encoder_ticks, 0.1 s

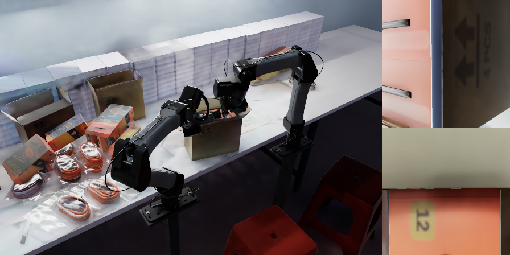R joints 70 91 83 -78 25 84, 166 -71 174, 41 -9 -91, -25 -97 -2, 51. L joints -62 44 47 -49 -11 55, 140 126 199, 50 -51 -70, -73 19 -66, 2. Camera -685 662 884, 69 -44 -58, -54 -84 0
2841,3087,2988,1164,2328,3001,51,1342,2544,2581,1491,1918,2678,2

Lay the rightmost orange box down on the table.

2847,3098,2975,1173,2333,3001,38,1325,2547,2586,1480,1914,2659,0
